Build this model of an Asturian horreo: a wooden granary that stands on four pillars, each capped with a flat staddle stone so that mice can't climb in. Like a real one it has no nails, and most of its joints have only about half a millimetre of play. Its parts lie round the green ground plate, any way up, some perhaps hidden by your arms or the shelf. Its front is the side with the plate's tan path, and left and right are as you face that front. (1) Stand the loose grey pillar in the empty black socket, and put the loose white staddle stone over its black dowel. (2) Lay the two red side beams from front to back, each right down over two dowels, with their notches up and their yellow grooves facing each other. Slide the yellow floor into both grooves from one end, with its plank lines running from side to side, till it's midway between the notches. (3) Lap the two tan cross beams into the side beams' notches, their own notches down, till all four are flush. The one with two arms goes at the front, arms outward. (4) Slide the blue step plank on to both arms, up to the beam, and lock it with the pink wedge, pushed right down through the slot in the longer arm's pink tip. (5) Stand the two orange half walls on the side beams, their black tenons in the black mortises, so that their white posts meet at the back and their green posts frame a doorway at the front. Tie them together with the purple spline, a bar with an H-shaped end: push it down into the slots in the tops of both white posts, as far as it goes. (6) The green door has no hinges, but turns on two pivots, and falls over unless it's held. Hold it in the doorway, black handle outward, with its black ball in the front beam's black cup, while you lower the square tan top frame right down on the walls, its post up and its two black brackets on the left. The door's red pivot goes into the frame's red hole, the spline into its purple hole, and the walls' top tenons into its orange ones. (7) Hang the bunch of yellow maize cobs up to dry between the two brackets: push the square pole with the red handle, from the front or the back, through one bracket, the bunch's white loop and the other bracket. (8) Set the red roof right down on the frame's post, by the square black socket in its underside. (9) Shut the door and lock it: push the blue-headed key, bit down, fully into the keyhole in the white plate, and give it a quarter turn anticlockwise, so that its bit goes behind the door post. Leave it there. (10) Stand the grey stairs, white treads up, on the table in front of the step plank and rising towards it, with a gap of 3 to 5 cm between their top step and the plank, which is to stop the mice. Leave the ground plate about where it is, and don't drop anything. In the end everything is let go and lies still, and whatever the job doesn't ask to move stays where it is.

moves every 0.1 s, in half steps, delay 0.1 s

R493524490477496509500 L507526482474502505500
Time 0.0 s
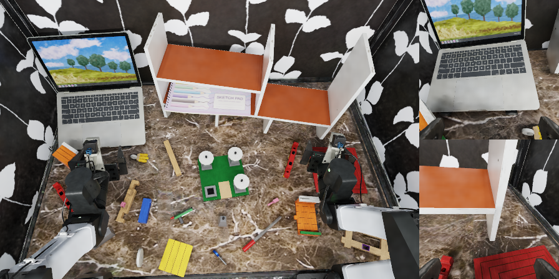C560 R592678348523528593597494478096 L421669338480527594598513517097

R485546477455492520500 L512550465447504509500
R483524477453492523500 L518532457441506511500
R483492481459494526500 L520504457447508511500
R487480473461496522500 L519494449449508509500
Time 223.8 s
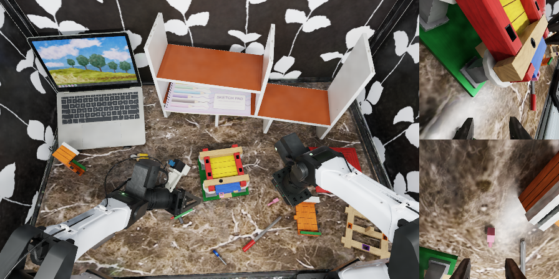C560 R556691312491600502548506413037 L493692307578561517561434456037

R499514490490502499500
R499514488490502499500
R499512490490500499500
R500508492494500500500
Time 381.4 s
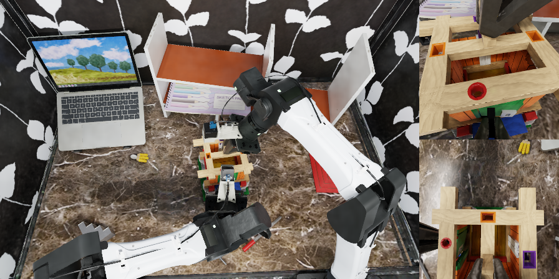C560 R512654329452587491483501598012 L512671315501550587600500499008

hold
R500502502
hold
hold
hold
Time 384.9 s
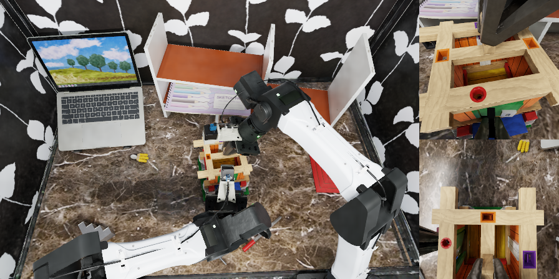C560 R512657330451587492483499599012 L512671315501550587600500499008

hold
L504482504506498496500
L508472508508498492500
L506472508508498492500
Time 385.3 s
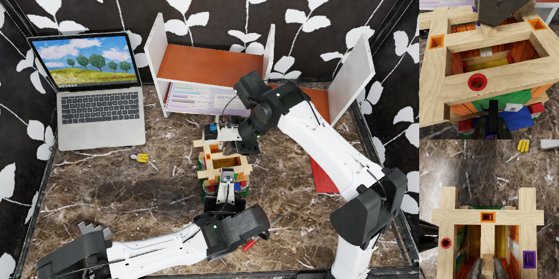C560 R512657330451587492483499599012 L511675314500553585600504498013

L506472508508496492500
L506474508508498492500
L506476506508498492500
L504478506506498494500
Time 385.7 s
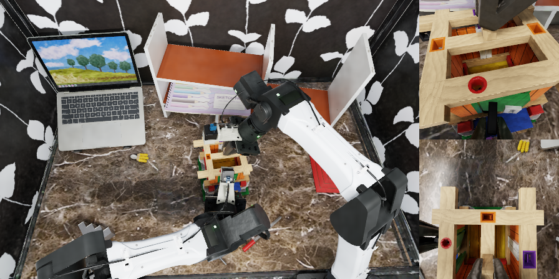C560 R512657330451587492483499599012 L512674315501551586600502498013

L502482504
L502488502
L502492500
hold
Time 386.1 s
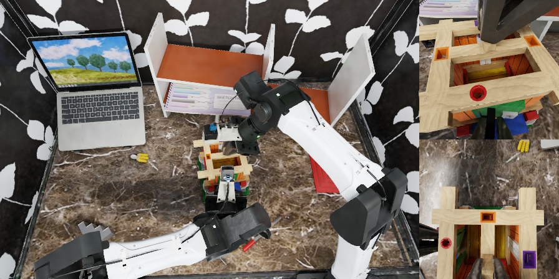C560 R512657330451587492483499599012 L512672316501549587600500499013

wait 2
R500504500
R500506500
R500508500
R500508502
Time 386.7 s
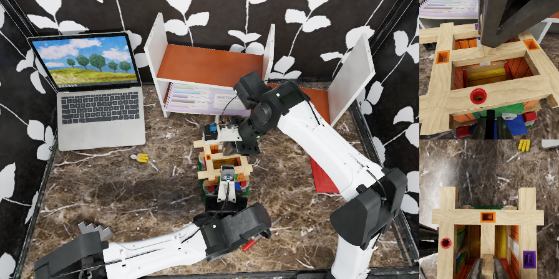C560 R513657330452587492483500599012 L512671316501549587600500499013

R500508502
R500508502
R500510500
R500510500
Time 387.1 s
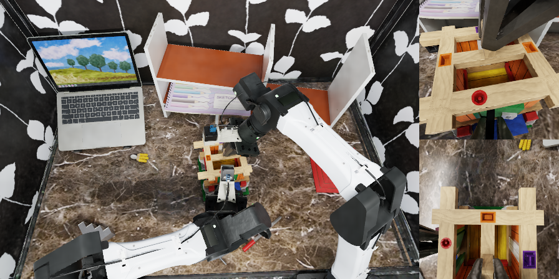C560 R512659330452587492483500599012 L512672316501550587600500499013

R502506500
R500506500
R500506500
R500506500
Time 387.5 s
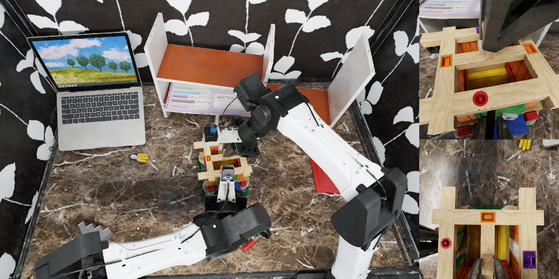C560 R513659330451587492483499599012 L512672316501550587600500499013

R500506502
R500506502
R500506502
R500506500
R500506500
R500506502
R500506502
R500506502
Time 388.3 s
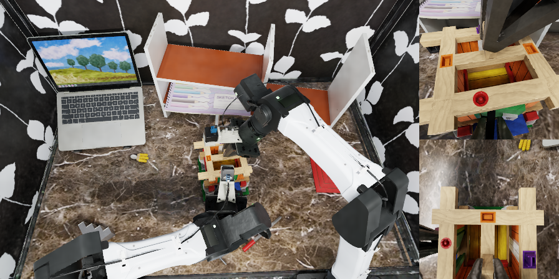C560 R513659330451587492483499599012 L512672316501550587600500499013

R500506502
R500504500500500498514
R500502500500500500514
R500502500500500500512
hold
R498494502
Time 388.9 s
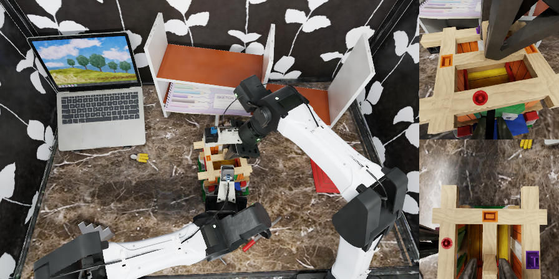C560 R513660329451587492483500599024 L512672316501550587600500499013

R498494502
R500494502
R500494502
R500494502
R500494502
R500494502
R500494502
R498494502
R500496502
R500496502
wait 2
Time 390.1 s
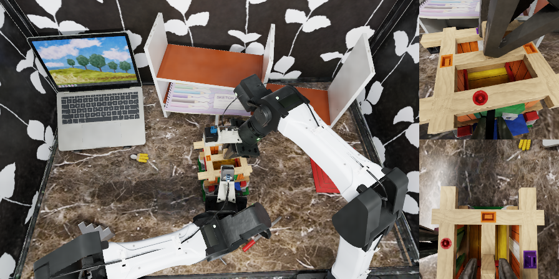C560 R513659330451587493483499599024 L512672316501550587600500499013

L504500500500488500500
L506500500500474500500
L506504502500462502500
L492524502498454508500
L482532499498466508500
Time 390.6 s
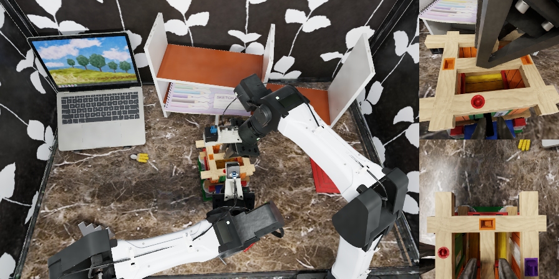C560 R513659330451587493483499599024 L515668316490549586599499512013

L482532497498478504500
L484530497498488502500
L490526499498492504500
L492524500498496506500
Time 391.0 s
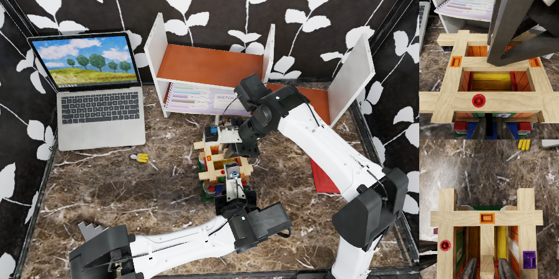C560 R513659330451587493483499599024 L513669316484550585598498520013

L494524500500496508500
L494522500500498508500
L496516500500498506500
L496504500
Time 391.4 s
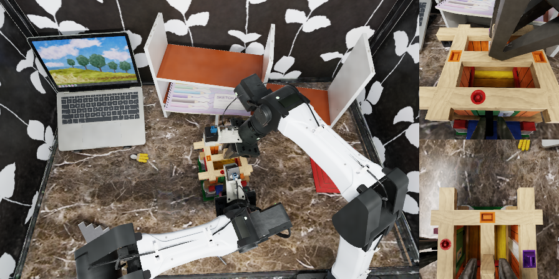C560 R513659330451587493483499599024 L513672316482550584598500521013

hold
L496498502
L496498502
L498498502
L498498500
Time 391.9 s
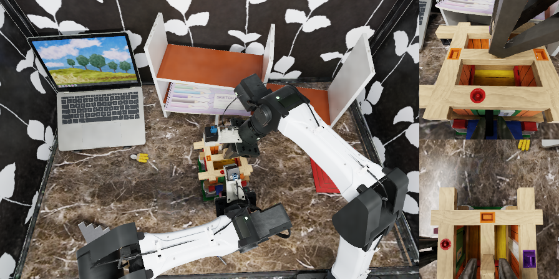C560 R513659330451587493483499599024 L513672316481550585598500522013

hold
L500500500500500500508
L500500500500500500508
L502500500500500500506
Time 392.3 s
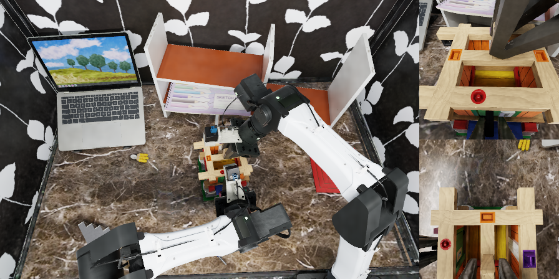C560 R513659330451587493483499599024 L513672316481550585598500522019

hold
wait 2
R520478493494506496500
R543456488488510491500
R581438484485544489500
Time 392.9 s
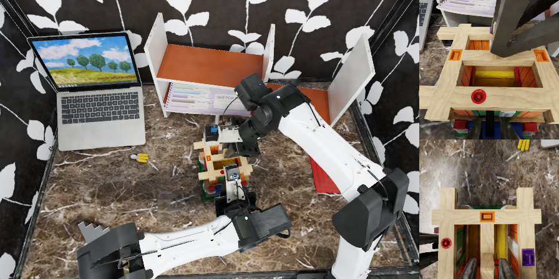C560 R514656330451587493485499599024 L513672316481550585598500522020

R611440478481578485500
R640456458479604483500
R653458448483616481500
R659472449487620481500
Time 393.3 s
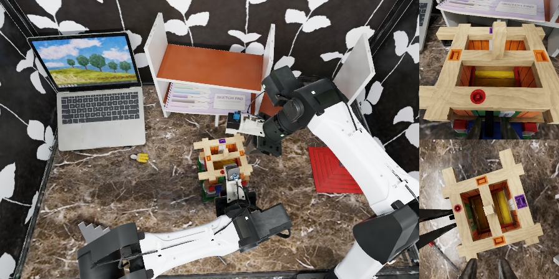C560 R533647325456590503525509597024 L513672316481550585598500522020

R661488457489622481500
R662504461491624483500 L495498490498498502500
R662508461495624484500 L489494481498496504500
R656504458499618484500 L490488471
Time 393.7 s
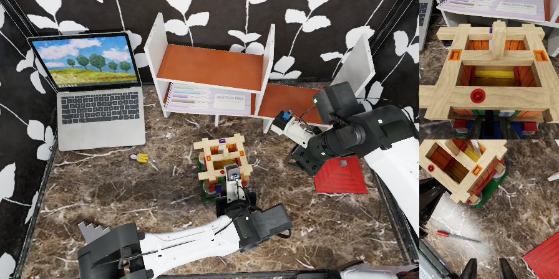C560 R557645317470593521575510566024 L513671315481550584598500522020

R650500458503612484500 L490486467
R626500461505594486500 L494488458494500506500
R604504464505578488500 L501488452487504509500
R576506472505556490500 L519504445465520516519
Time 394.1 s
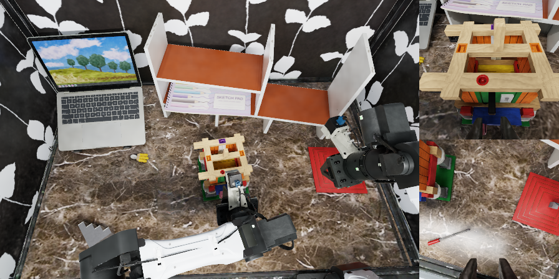C560 R576643311487593534597505524024 L514668309481550584598503521020

R557506477502542492500 L531526438441536525519
R537506486502526492500 L538546434424550530512
R525508491500518494500 L540554428418560536500
R516508495500512494500 L538562422416568536500
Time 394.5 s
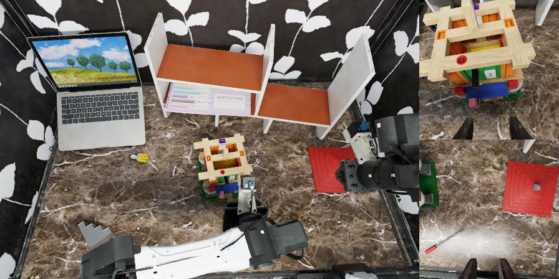C560 R581643309493593536599504510024 L521670301489569571599515501038

R516508495500510494500 L538564418416570536500
R514508495500508494500 L534564418416572532500
R514508497500508494500 L533560416416574528500
R512506499502506494500 L526556423421570522500
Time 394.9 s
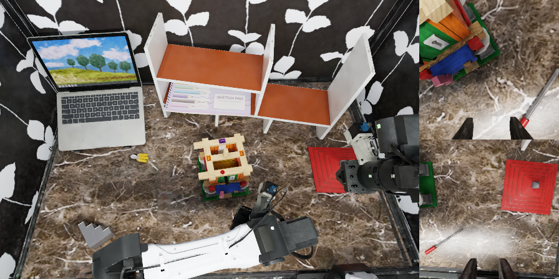C560 R582643309494593535600503508024 L529678291496590544589523461038

R510502501502504496500 L522550429425566518500
R506498502 L519544437431558512500
R502498504 L519538441438552507500
R500498506 L517532453448540501500
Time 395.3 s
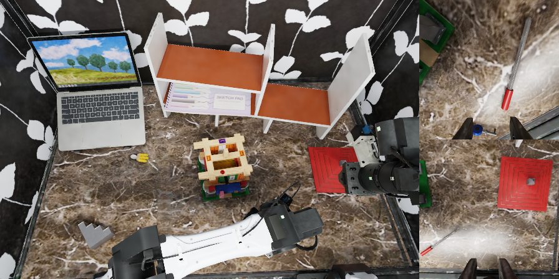C560 R583644308497593535600501506024 L533685283497599517572514432038

R498498504 L516530465456532498500
L513530479470518496500
L513534491480508495500
L508532494488502495500
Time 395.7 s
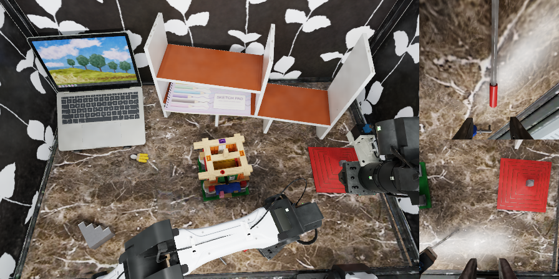C560 R583644308497593536600501506024 L535690280496600503563505423038

L506532496490500495500
L500534496490500497500
L496538496490500497500
L492536494490500499500
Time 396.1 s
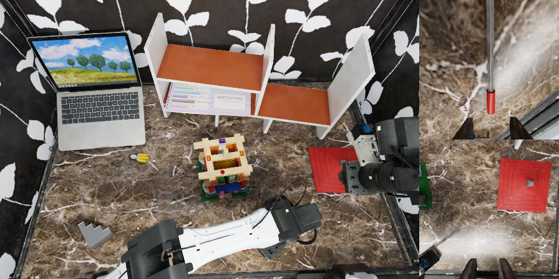C560 R583644309497593536600501506024 L536693280497600503563504422038

L490534493490500499500
L494524494490498499500
L496518494490498499500
L496514496490498497500
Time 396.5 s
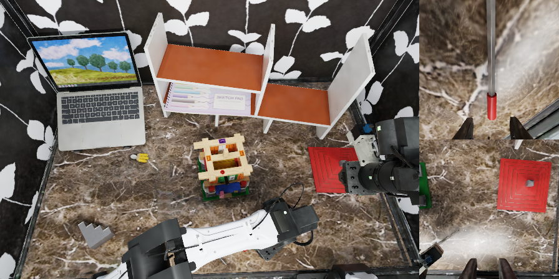C560 R583644309497593536600501506024 L535696280496600503563505422038

L496512496490498497500
L496512496490498497500
L496512496490498497500
L496510496492498500500
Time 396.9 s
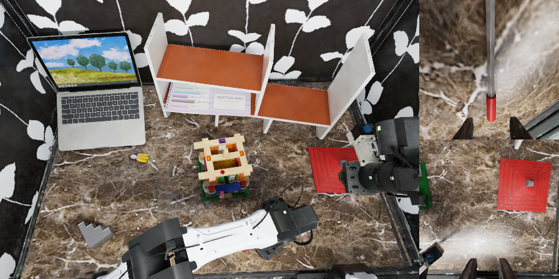C560 R583644309497593536600501506024 L535697280497600501563503423038

L498504496
L500502496
hold
hold
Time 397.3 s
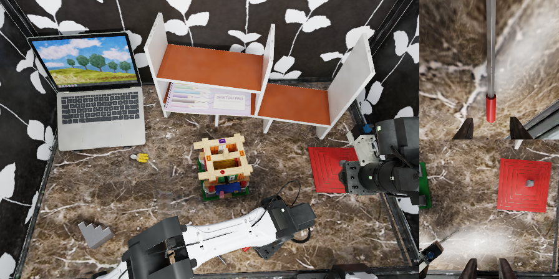C560 R583644309497593536600501506024 L535697279497600499564501423038

hold
hold
L498516500500500500491
L498528500500500500491
L498534500500502502493
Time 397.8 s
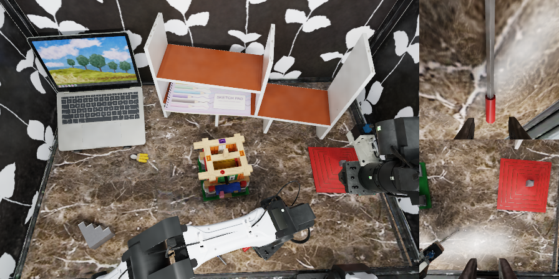C560 R583644309497593536600501506024 L534699279496600499564501423031

L504530502
L506522502
L504516502
L504514502
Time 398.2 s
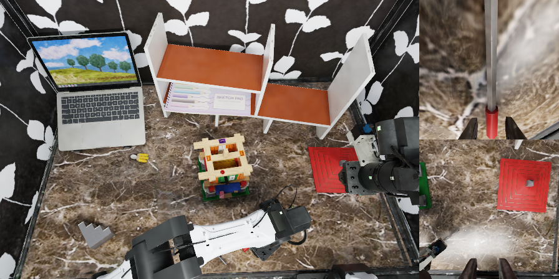C560 R583644309497593536600501506024 L534704279495600498563502422030

L504514502
L504516502
L504514502
L504508502
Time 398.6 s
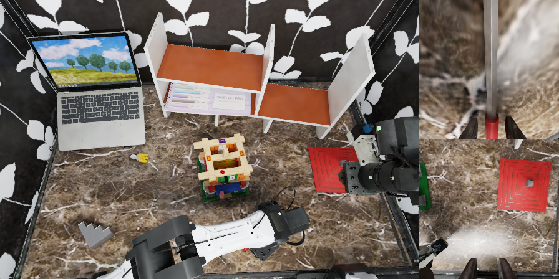C560 R583644309497593536600501506024 L534706279496600499563502422030

L504504502
hold
hold
hold
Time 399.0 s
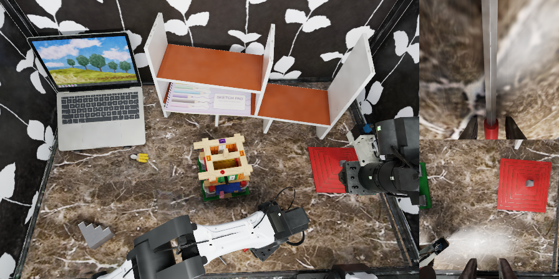C560 R583644309497593536600501506024 L534706279496600499563501422030

L500500500500500500471
L500500500498500500471
L500500500498500500483
L500500500500500500489
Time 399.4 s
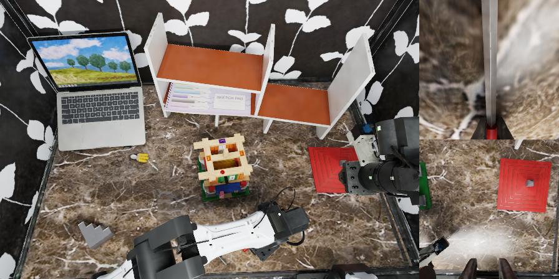C560 R583644309497593536600501506024 L534706279496600499563501422012

L500500500500500500489
L500500500500498500489
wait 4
L500470498
L500440496498496500490
L521386521502482468490
L547338549507466436490
L550304579511450404490
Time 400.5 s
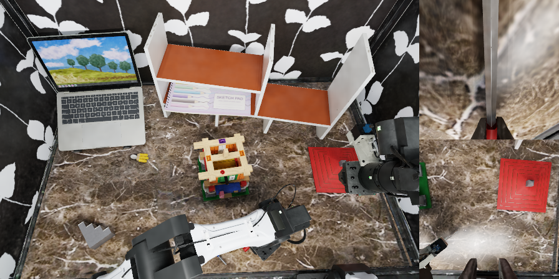C560 R583644309497593536600501506024 L535699280503600497567496426012

L555286597514440387490
L543298600510438382490
L541314600506440382490
L529324598502446384490
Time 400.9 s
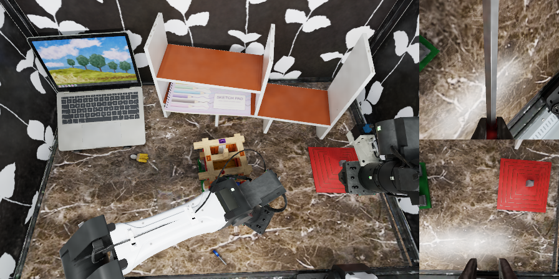C560 R583644309497593536600501506024 L536674296549587511578463450012

L521318597500452382490
R472486504514502509507 L505306592502458380490
R444472507527502517507 L491298586505464378490
R389450512544496538500 L472298571506474382490
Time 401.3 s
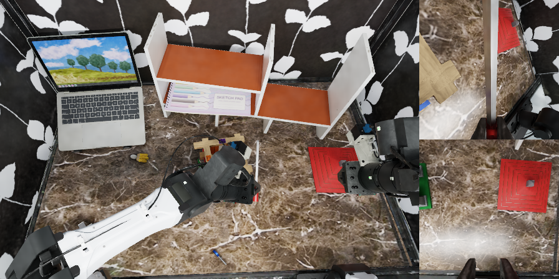C560 R580642308494592540600503507030 L532659311577557527563427475012

R353434518553490553500 L459300558510482384490
R328424527550484567500 L444310539514492393490
R320418534546482577500 L433318520517498399490
R320416532536482580500 L426338502519504413490
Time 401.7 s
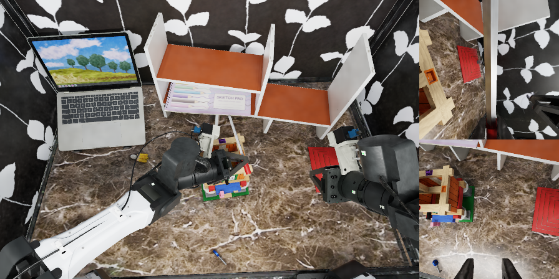C560 R557633308466574558594525523030 L523645322589521539528405487012

R320410524530478582500 L422354490522508423490
R329406513522476577500 L433388486521506445490
R338410503516476573500 L443420487518502461490
R365442507509480555500 L467430480519504475490
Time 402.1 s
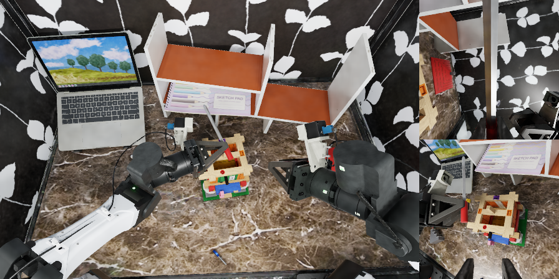C560 R532624308437552557577551539030 L511638326590499543504401489012

R391472512506486538500 L483434477521504481490
R425502522501492520500 L495430478523504485490
R443520523500496508500 L495434478521504487490
R463516516 L495440480521504489490
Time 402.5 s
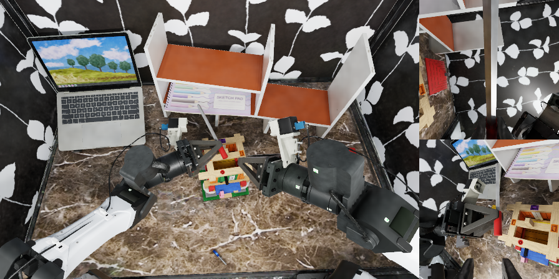C560 R519624310428545553569559543030 L510637325590496542501401489012

R475506509 L495442480521502489490
R484496505504498506500 L497450484519502491490
R486492503504498506500 L499466490512502493490
R488494503502500506500 L500488496504502496490
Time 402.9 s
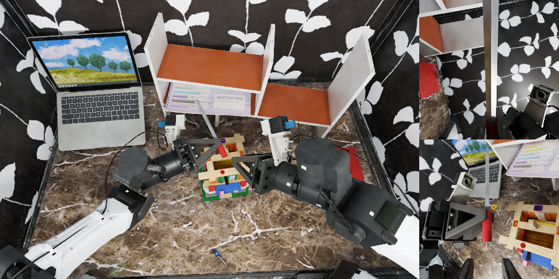C560 R517625310428545552568559543030 L509629323591488541496402481012

R488496503
R490498503 L502504502
R492502502 L502506502
R496502502 L502506502
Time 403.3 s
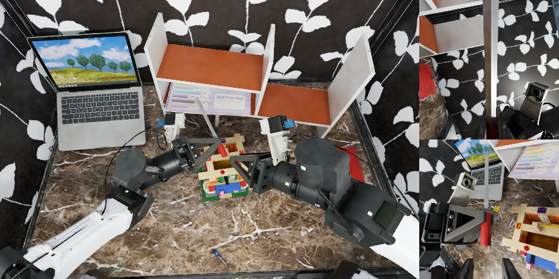C560 R516625310427543553567560544030 L509628323591487540495402480012

L502506502
L502506502
L502506502
L500506502
